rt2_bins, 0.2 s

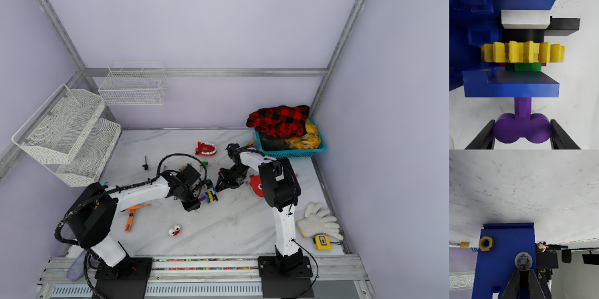R 303 -46 67, -34 65 -68, -89 -46 0, 9. L 250 56 54, 12 -24 -96, -88 -47 1, 54. Camera -105 -70 883, 62 -1 -79, -1 -100 1

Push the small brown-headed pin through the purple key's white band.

0 128 128 126 128 128 128 255 128 128 128 128 128 128 217
